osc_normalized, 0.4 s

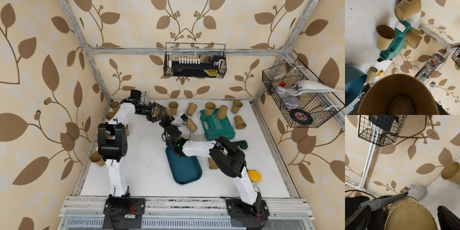R 435 103 214, 99 15 6, 13 -46 -88, 93. L 455 128 190, 14 -91 -39, 61 -23 76, 68. Camera -118 63 883, 63 1 -78, 1 -100 0

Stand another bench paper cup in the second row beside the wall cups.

[-0.149, -0.085, -0.214, -0.528, 0.213, 0.177, -1.00, 0.309, 0.428, -0.107, 0.459, -0.489, 0.135, -0.22]
